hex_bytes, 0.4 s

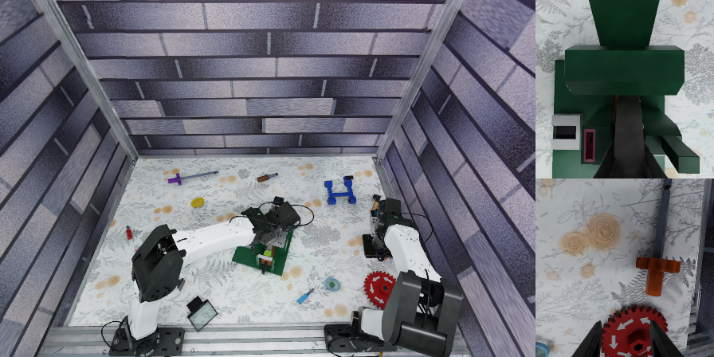R 360 814 350, 19 97 14, 98 -18 -9, 45. L 19 798 409, 12 89 44, 96 1 -29, 20. Camera 903, 0 78 63, 100 0 0

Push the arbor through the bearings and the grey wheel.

72F9BC82AA6DC33B9E871800800800800800800FF5
